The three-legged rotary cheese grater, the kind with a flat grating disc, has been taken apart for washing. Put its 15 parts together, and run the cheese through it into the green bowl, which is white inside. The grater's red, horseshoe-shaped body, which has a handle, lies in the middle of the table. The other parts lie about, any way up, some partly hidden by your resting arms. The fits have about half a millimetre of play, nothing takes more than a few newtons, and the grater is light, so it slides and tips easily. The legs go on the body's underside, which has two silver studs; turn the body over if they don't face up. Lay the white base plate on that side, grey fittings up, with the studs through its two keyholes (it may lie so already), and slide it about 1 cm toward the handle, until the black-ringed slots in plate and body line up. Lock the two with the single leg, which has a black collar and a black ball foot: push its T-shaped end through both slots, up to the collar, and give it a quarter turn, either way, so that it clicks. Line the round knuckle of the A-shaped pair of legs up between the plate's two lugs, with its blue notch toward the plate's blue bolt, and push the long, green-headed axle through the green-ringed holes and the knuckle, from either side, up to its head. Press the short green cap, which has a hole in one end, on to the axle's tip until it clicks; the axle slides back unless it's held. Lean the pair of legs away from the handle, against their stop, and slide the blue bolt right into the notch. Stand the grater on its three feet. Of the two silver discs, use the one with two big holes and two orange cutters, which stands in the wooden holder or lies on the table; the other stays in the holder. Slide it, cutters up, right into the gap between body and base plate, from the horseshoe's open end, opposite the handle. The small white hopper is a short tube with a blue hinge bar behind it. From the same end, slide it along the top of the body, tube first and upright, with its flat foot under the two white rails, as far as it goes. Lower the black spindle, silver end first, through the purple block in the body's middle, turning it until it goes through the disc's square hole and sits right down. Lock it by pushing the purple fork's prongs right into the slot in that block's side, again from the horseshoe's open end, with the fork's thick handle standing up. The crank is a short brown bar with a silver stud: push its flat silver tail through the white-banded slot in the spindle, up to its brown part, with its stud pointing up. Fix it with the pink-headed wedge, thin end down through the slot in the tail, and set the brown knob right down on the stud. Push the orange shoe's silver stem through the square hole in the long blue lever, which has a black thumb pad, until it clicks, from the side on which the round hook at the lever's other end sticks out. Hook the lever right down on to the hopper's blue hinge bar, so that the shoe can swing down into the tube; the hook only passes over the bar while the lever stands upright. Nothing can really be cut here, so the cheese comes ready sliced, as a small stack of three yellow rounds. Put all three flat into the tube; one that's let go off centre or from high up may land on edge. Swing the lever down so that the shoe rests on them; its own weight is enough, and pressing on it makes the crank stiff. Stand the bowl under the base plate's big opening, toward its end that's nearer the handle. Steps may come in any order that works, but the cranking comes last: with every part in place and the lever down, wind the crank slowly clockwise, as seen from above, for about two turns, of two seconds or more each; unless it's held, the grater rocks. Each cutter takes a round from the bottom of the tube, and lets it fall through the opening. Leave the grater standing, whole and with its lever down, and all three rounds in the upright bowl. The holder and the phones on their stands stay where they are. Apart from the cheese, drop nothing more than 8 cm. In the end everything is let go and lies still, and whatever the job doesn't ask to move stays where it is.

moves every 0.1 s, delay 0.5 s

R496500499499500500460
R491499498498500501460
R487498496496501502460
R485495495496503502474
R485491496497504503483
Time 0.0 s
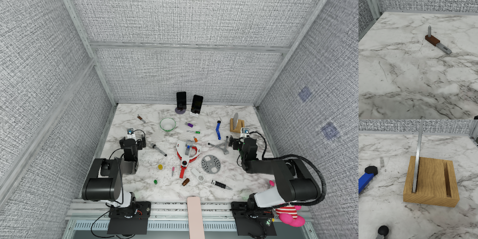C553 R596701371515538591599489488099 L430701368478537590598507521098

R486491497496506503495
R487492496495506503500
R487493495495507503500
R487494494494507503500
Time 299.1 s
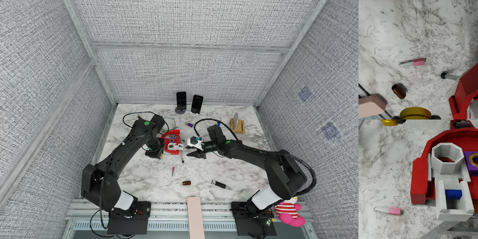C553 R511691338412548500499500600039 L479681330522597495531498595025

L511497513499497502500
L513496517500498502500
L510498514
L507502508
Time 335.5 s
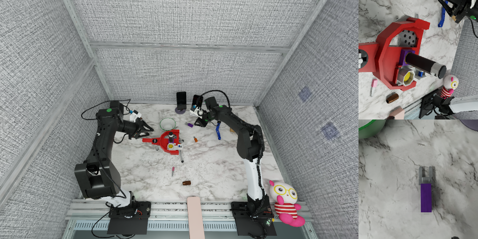C553 R529704400450582528550501586035 L464662350574564519562423517033

R500503499
R500503499
R500503499
R500503499
R500503499
R500503499
R496511501500500500506
R492519504500500500506
R488529506
R487539507
R488542505497501499500
R488540504497501498500
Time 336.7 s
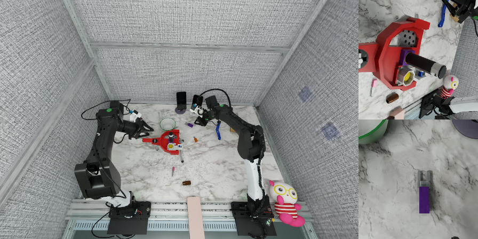C553 R529703400450581529550500586037 L464662350574564519562423517033

R490532504
R491526506
R493521506
R495520506
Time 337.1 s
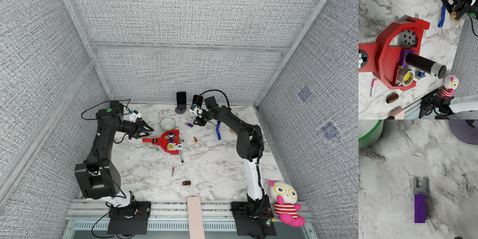C553 R526708402449581530550500586040 L464662350574564519562423517033

R495520505
R495521504
R494522503
R494523503
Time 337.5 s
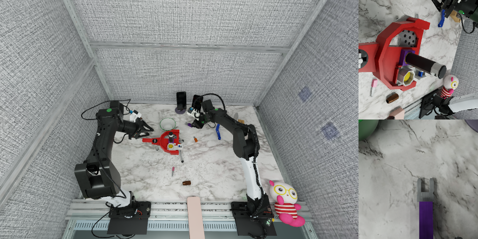C553 R524714403449581529550501587040 L464662350574564519562423517033

R495521503
R496518503
R498515502
R498513501
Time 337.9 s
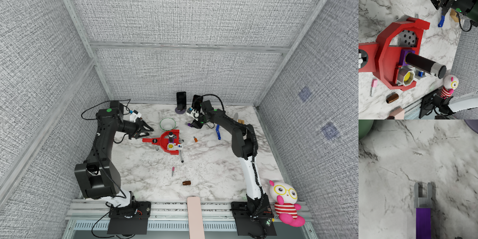C553 R523716404449581529550500586040 L464662350574564519562423517033

R498513501
R498514501
R499513500
R499509500
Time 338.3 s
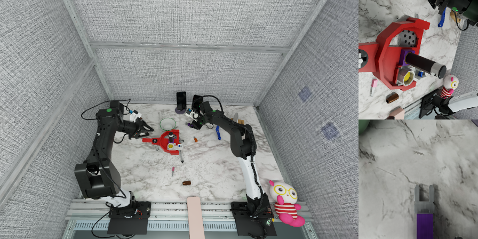C553 R522718404449581529550500586040 L464662350574564519562423517033

R500503500
hold
hold
hold
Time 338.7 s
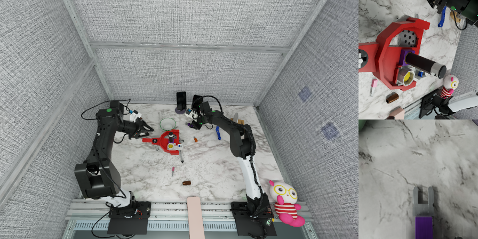C553 R522720404450582529551500586040 L464662350574564519562423517033

hold
R500499500500499501460
R500499500500500501460
R500499500500499501482
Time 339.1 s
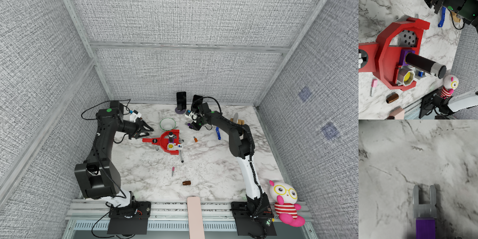C553 R522721404451582529551500586040 L464662350574564519562423517033

R500499500500499501488
R500499500500499501488
R499499499500499501488
R498499499
R498499499
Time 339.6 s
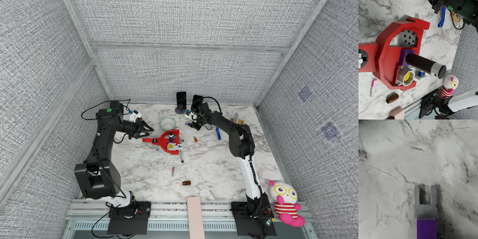C553 R522721404451582529551500586013 L464662350574564519562423517033

hold
hold
hold
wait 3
R501494500 L499502500497496502510
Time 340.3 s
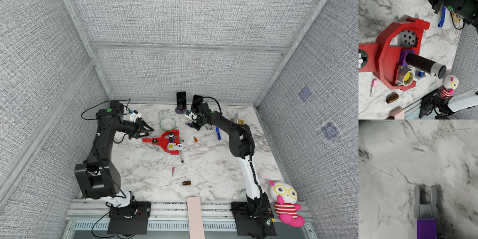C553 R521721404450582529551501586013 L464662350574564519562423517033

R501488500 L498505501494493504510
R502478499 L495507503490487506506
R503468498 L494509504487484507500
R508465485500499499490 L493510504487482507500
R512463472500497499490 L492511505487482508500
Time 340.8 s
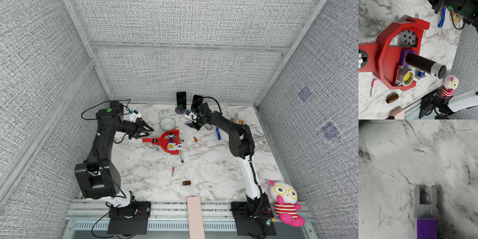C553 R521721404450582529551501586014 L464663350574564519562423518037

R514464467501496500490 L493510505489484507500
R511463465501495500490 L493509505489485506500
R508466464501493501490 L493509505490485506500
R507469460501492500490 L493508505490486506500
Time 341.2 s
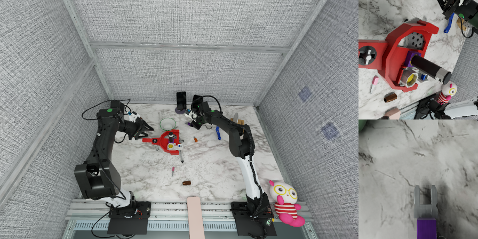C553 R521718404450582528550501586014 L463664351569570520562429534042

R505476468501494500490 L494506505493489505500
R502474466501493500490 L494506506493489505500
R500474464500491500490 L494506506492488506500
R498472455499490500490 L494507507491486506500
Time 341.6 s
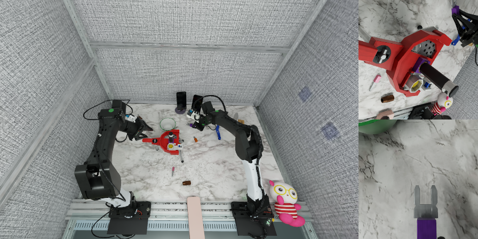C553 R525710394449582526546501589014 L461667351562575521559437550042

R498476464499491500490 L495505507493489505500
R496476462499490500490 L493508507491488505500
R495477460499489500490 L492509508490486506500
R496481458497490499490 L493510507489486506500
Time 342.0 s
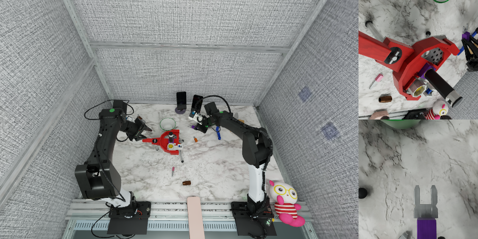C553 R527703385447582523541500591014 L460668351557579521556444561042

R492478458498488499490 L493511506486484507500
R490477460498488499490 L491512506485482508500
R489481463498488499490 L490513506483480509500
R488482466497489499490 L489515504482478509500
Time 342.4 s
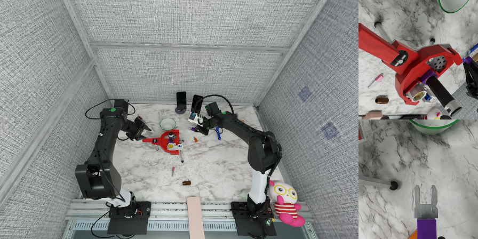C553 R525696376445581520532499595014 L459669352552583521551450570042

R488484474498490499490 L489515504481478509500
R487484480498491500490 L488515503481477509500
R484485485499491500490 L488514502481477510500
R481491486498491500490 L488514500481477510500
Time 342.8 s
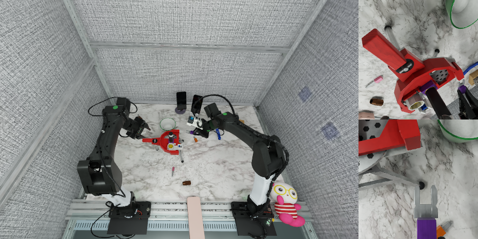C553 R521691366443581513520499598014 L457671354545587518543462582042

R487498488497493499490 L491511499485483508500
R490507487496496498490 L491512498485483508500
R493511487495498497490 L491512498484482508500
R496509489496499498490 L492511498486486507500
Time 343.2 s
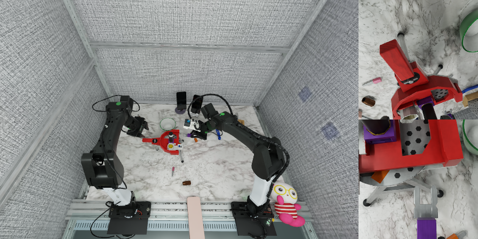C553 R516686361441581508511498599014 L455674356537592511527478594042

R497510490496499498490 L494509497489490506500
R498510492496500498490 L495507495492494504500
R498512491496501498490 L497505496494496504500
R497513491496501498490 L497505497495497503500
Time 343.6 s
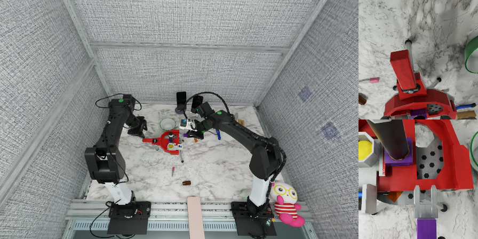C553 R511684359440580505504497600014 L453676357531595506513490599042

R498514490496501498490 L497505497496498503500
R498513491497501498490 L498505498496498502500
R499513492497502498490 L499503498497499502500
R499512492497502498490 L499502499
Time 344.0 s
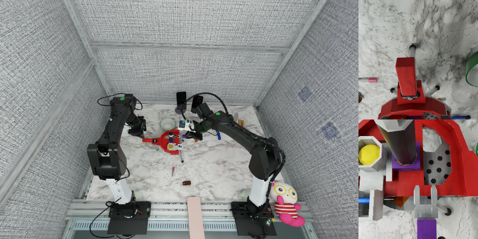C553 R509685358440580504503497600014 L452677357529596502506496600042

R500509494497502498490
R502507495498502498490
R503506496498502497490
R504506496498502497490
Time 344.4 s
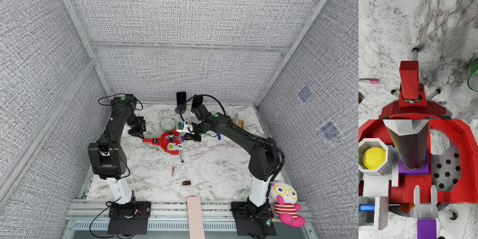C553 R508687356440580502502498600014 L452678356527596499504500600042

R504506496498502497490
R504506496498502497490
R504506496498502497490
R504504497498502498490
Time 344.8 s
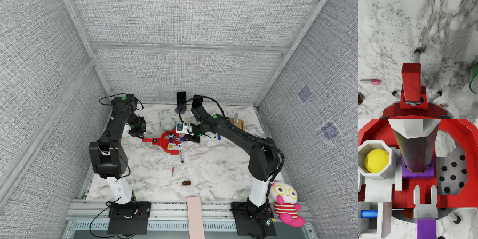C553 R507688355440580502502498600014 L452679356526597498504501600042

R503502498
R502500499
R502499499
R501499499
R501498499
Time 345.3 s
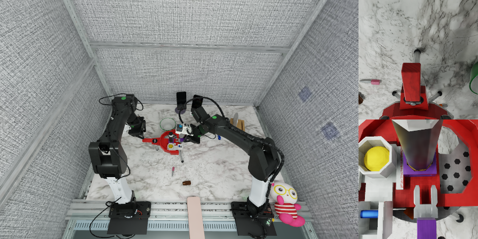C553 R507689354441581502503500600014 L452678356526597498504501600042

hold
R501498500
R500498500
R500498500
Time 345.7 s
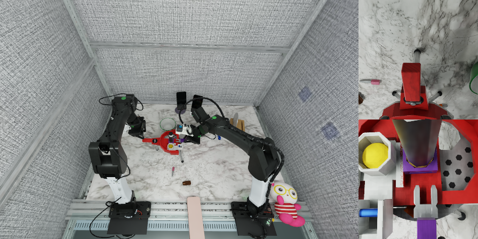C553 R507690354442581502504501600014 L452678356526597498504501600042

R500498500
hold
R497499500502498500490 L503511498501499499500
R494499500502498500490 L505519497
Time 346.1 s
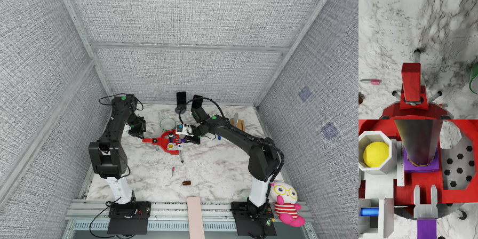C553 R508690354442582501504501600014 L452678356526597498504501600042

R493499500503497500490 L505525495502498499500
R494499501503498500490 L505514498503498500500
R494499502502498500490 L505508501506498500500
R494499503 L505505503506499500500
R493499504 L505508500504499500500
R493499504 L504506500503499500500
R494499505 L504505500503498500500
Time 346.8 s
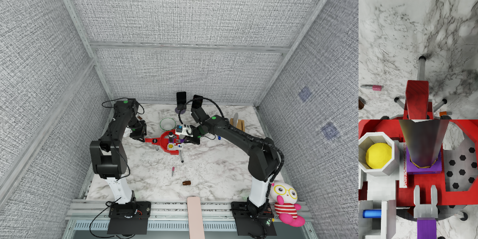C553 R507690353442582501503501600014 L452686354526596495504504600042

R495500505 L504505500
R495500505 L504506499
R496501504 L504506499
R497504502 L503504498
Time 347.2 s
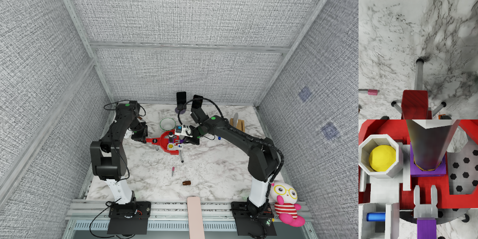C553 R506690353442582501502500600014 L453689355526597498504501600042

R499506501 L503502498
R500504501 L502499498
L502498498
L502497498
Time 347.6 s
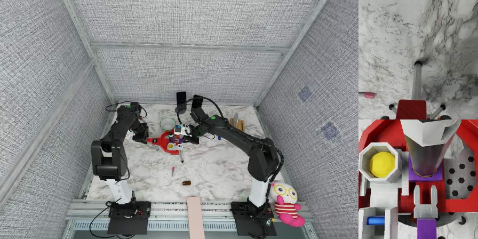C553 R505688354442581502502499600014 L454692355526597499503501600042

L502497497
L502497497
L501498498
hold
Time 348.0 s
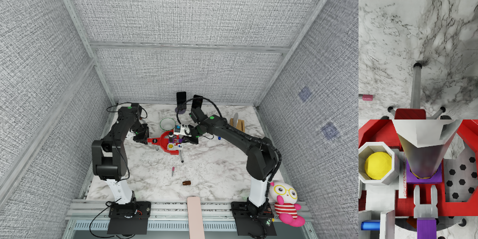C553 R505690354442582501502499600014 L454693355526597499503500600042

hold
hold
R499500500
R497500499
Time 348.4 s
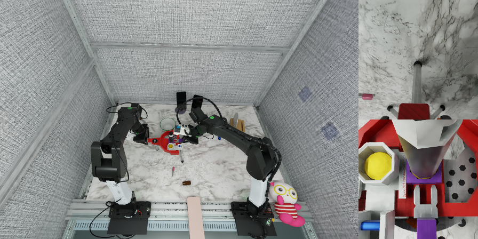C553 R505690354442582502501499600014 L455692355526597501502499600042

R496501500
R495501500
R494502500
R493502500
R493502499
R494501498
R496500499
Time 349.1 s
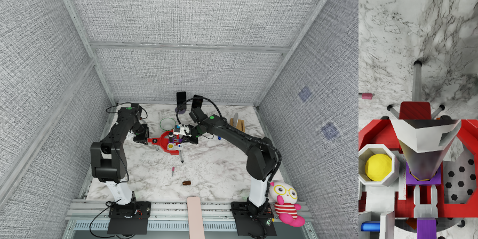C553 R504689354442582502501499600014 L455692355526597501502498600042

R497500500
R497500501
R497500501
R497500501
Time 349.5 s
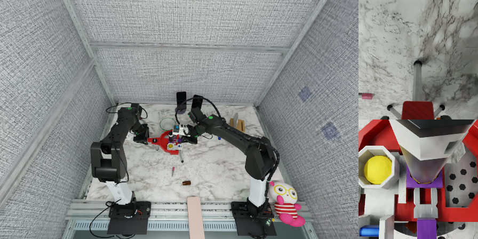C553 R503690354443582501500499600014 L455692355526597501502498600042

R498500500
hold
hold
hold
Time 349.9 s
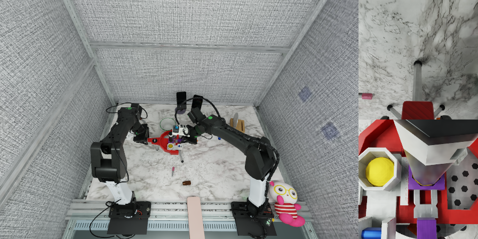C553 R503690354443582501501499600014 L455692355526597501502498600042

R495500501 L500501500499501500460
R491500501500500502490 L500501500499501500460
R489501501 L500501500499501500481
R493500501 L500501500499500500481
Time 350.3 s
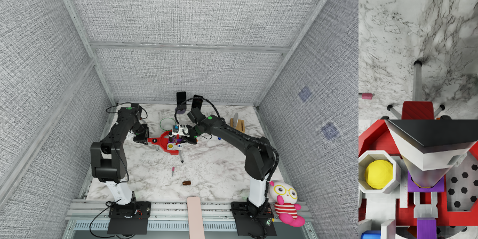C553 R503690354443582502502499600014 L455692355526597501502498600042

R493500501 L500501500499500500481
R492500501
R491500501
R491500501
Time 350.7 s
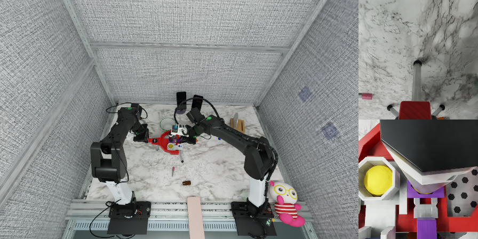C553 R501690354442581502501499600014 L455692355526597501502498600020

R494500501
R496500501
R497500501
R497500501
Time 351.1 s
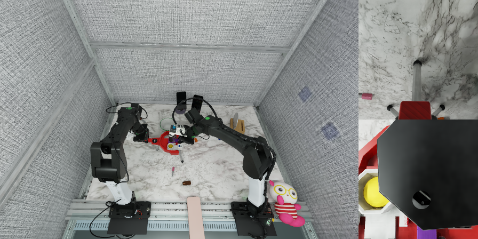C553 R498690354441581502501499600014 L455692355526597501502498600020

R497500500
R497500501
R497500501
R497500501
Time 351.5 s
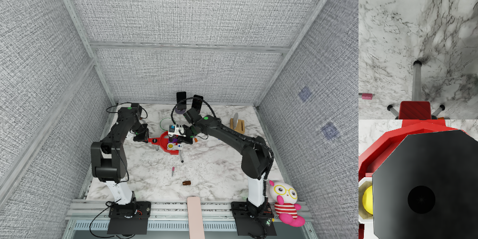C553 R497690354442581502502499600014 L455692355526597501502499600020

R497500500
R498500500
R498500501
R498500501
R498500500
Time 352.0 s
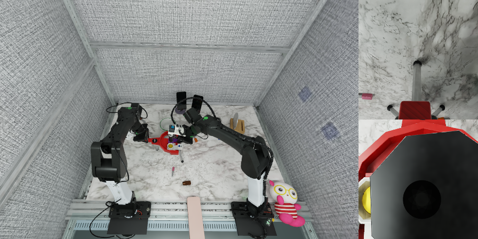C553 R497690354442581501502500600014 L455692355526597501502499600020

R499500501500500500514 L500501500500500500518
R500500501500500500514 L500501500500500500518
R500500501500500500512 L500501500500500500516
R506500498 L500498500
R511497498498501498500 L498494500
R514494498497501498500 L497492500
R515491497497501497500 L496489500
R515487496497500498500 L496486501
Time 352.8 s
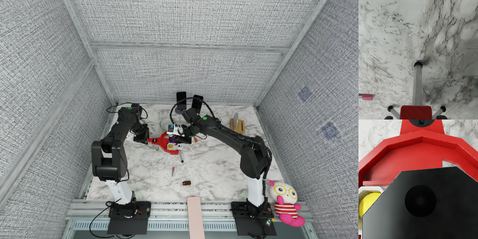C553 R495690355440580502501498600026 L455693355526597499502500600036

R517483496497500498500 L497483502
R519481495497500498500 L496481504503500499500
R522475494497500498500 L495477504503500499500
R524469493498500498500 L493475503503500500500
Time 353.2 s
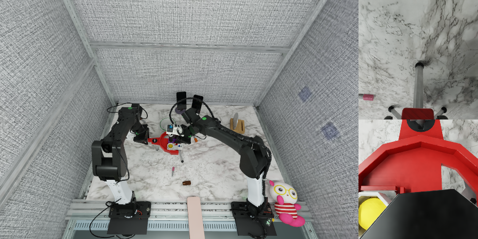C553 R495690355440580503501498600026 L455693354526597498502501600036

R526466494498502497500 L492470502
R527466495497503497500 L491468500
R536475499495510495500 L492475500
R546487502492517493500 L494485499
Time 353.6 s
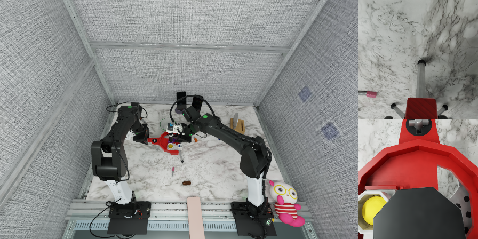C553 R496687356440580503502498600026 L454690354526597498503502600036

R554497505490522491500 L496493498
R557503507489525489500 L497495499
R558507507488526488500 L497495502
R557508506488526488500 L498495503
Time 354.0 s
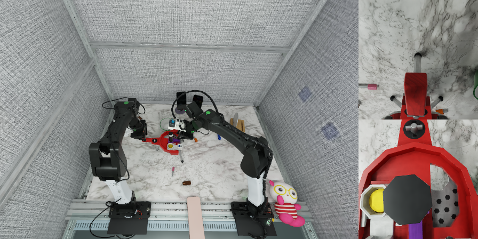C553 R498680357441581503504499600026 L453682355526597500502499600036

R557508505488526488500 L498496503
R558508504488526488500 L499498502
R558508504488526487500 L500499500
R558509503488527487500
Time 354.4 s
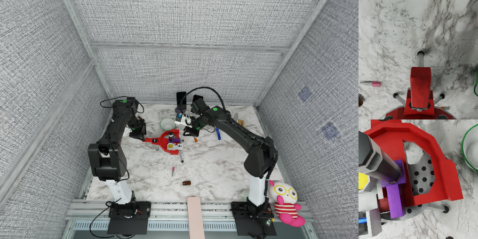C553 R510680363447584509526506596026 L452681354526597498503501600036

R557509503488527487500
R556510505487527488500
R555511506487526488500
R555513506486526487500
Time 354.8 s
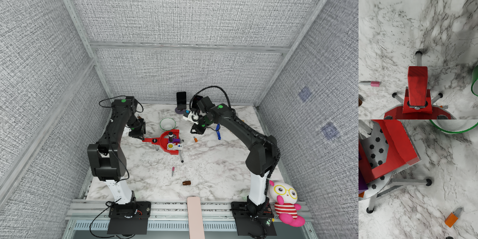C553 R522683368457589514549510587026 L452680354526597500503500600036

R555515503486526487500
R555514501485526487500
R556513499485526487500
R556512500485526487500
